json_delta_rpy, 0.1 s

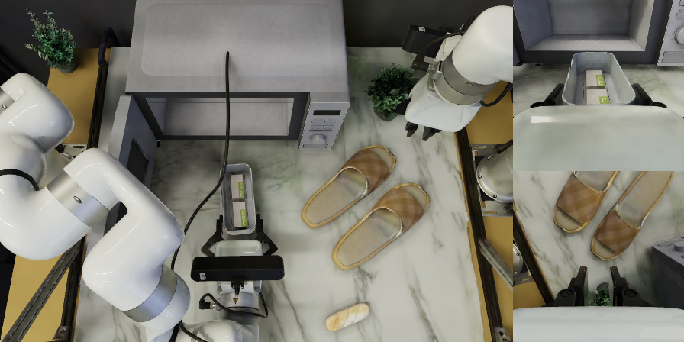R 19 -258 239, 0 0 -100, 26 97 0, 22. L -113 90 57, 99 1 -17, 1 -100 0, 73. Camera -321 50 972, 33 0 -94, 0 -100 0

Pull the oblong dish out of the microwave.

{"right": {"grip": 0.24}, "left": {"position": {"x": 1.4, "y": -0.2, "z": -7.2}, "rotation": {"roll": 0.1, "pitch": -0.1, "yaw": 0.2}, "grip": 0.56}}
